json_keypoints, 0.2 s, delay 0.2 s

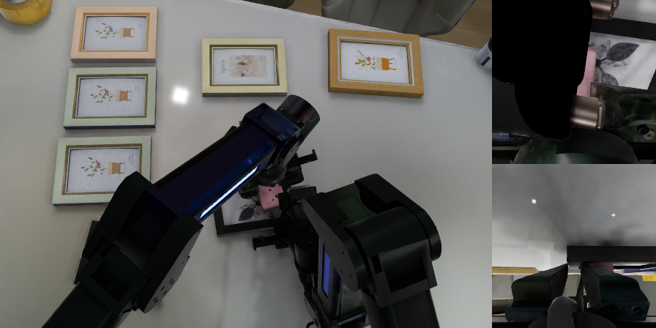R 381 -125 22, 80 16 -58, -20 98 0, 16. L 419 -81 30, 3 -8 -100, -30 95 -9, 36. Camera 153 -13 846, 35 -3 -94, 2 -100 4
{"right": {"points": [284.8, -144.2, 90.9, 384.6, -142.5, 21.9, 377.4, -107.0, 21.8]}, "left": {"points": [415.0, -71.4, 149.5, 410.5, -54.8, 27.5, 427.4, -107.7, 32.4]}}

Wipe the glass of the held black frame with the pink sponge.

{"right": {"points": [284.1, -142.7, 90.9, 382.0, -130.5, 21.8, 377.5, -111.1, 21.8]}, "left": {"points": [402.0, -20.9, 149.7, 397.7, -10.8, 28.2, 411.0, -52.5, 32.2]}}
